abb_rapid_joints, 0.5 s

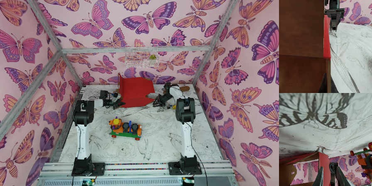R joints 4 140 117 -69 -44 101, 455 -148 58, -9 69 -72, -98 7 19, 23. L joints -4 138 87 -6 77 50, 470 108 67, 7 -98 -19, -99 -9 9, 3. Camera -107 -27 906, 63 0 -77, -1 -100 -1
T_ROB_R: MoveAbsJ [4.1,140.5,117.1,-68.8,-44.4,101.5], vmax, fine, tool0;
T_ROB_R: g_MoveTo 23.1;
T_ROB_L: MoveAbsJ [-4.2,137.6,87.3,-5.7,76.5,49.9], vmax, fine, tool0;
T_ROB_L: g_MoveTo 2.5;

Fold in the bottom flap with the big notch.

T_ROB_R: MoveAbsJ [0.5,131.4,115.6,-72.8,-49.5,94.0], vmax, fine, tool0;
T_ROB_R: g_MoveTo 24.0;
T_ROB_L: MoveAbsJ [-4.1,137.9,87.4,-5.7,76.6,50.1], vmax, fine, tool0;
T_ROB_L: g_MoveTo 0.0;
